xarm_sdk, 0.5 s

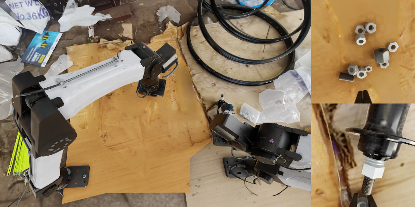R 128 -256 13, 25 -4 -97, -11 -99 1, 11. L 309 1 41, 6 -7 -100, -26 -96 6, 3. Camera 76 7 547, 35 -2 -94, -5 -100 1
right.set_servo_cartesian([127.8, -255.6, 13.0, 179.5, -14.3, -6.3])
right.set_gripper_position(103)
left.set_servo_cartesian([309.1, 1.2, 40.9, 176.7, -4.4, -14.7])
left.set_gripper_position(23)

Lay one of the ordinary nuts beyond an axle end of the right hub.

right.set_servo_cartesian([125.2, -255.7, 8.0, 179.0, -14.0, -5.1])
right.set_gripper_position(0)
left.set_servo_cartesian([306.4, 3.2, 46.6, 176.7, -4.5, -14.6])
left.set_gripper_position(17)
